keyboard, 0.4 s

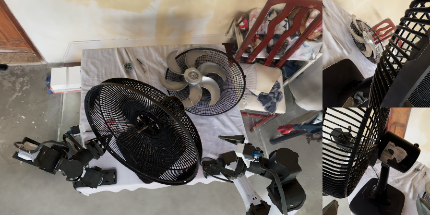R 214 722 152, -92 15 37, 37 -2 93, 92. L -179 874 237, 66 19 73, 49 -84 -23, 51. Camera 1143, 4 92 39, 100 -4 0

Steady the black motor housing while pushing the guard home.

R> a2 w8 k1 l1 x19 L> a4 r1 s2 k1 e1 j1
